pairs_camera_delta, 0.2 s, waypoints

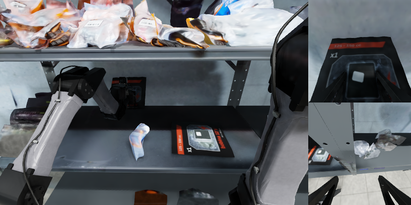R 459 53 340, 13 11 99, 99 -1 -13, 92. L -155 -54 897, 1 -41 91, 100 -2 -2, 66. Camera 434, -2 -89 -46

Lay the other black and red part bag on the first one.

R: position x=+0 y=+0 z=+0 | L: position x=+4 y=+5 z=+1 rotation rx=-0.8 ry=+0.6 rz=-0.3 grip=-42
